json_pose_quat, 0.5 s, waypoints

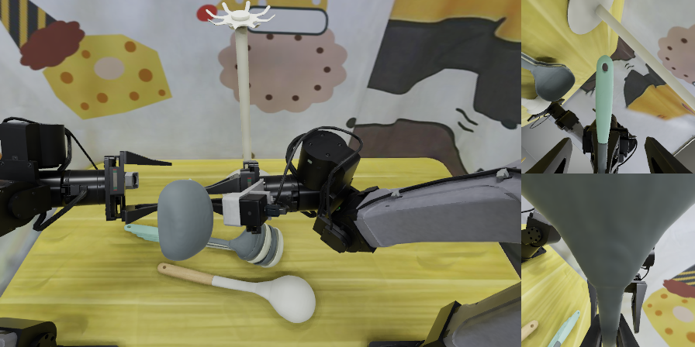R 184 62 233, -8 100 3, 67 3 74, 13. L 251 142 184, 28 -91 -30, 70 -2 71, 70. Camera -55 -26 552, 67 -1 -75, -1 -100 0
{"right": {"position": [0.184, 0.062, 0.233], "rotation": [0.284, -0.223, -0.659, -0.660], "gripper": 0.013}, "left": {"position": [0.251, 0.142, 0.184], "rotation": [0.579, 0.702, 0.395, -0.125], "gripper": 0.070}}

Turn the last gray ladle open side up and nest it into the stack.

{"right": {"position": [0.178, 0.065, 0.253], "rotation": [0.286, -0.201, -0.643, -0.681], "gripper": 0.000}, "left": {"position": [0.258, 0.119, 0.187], "rotation": [0.600, 0.699, 0.372, -0.113]}}
